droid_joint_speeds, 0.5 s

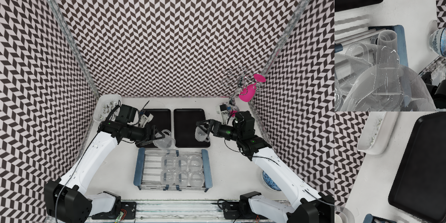R joints 15 65 49 -8 -38 36, 312 -113 261, 53 78 -33, 36 -56 -74, 91. L joints -19 75 69 -52 45 -27, 251 99 248, 11 -80 -59, -15 -60 78, 68. Camera -112 52 887, 63 0 -78, 0 -100 0

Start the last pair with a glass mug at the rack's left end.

[0.06, 0.34, 0.54, -0.77, 0.46, -0.53, 0.00, -0.15, 0.01, 0.09, -0.28, -0.51, 0.52, 0.70]
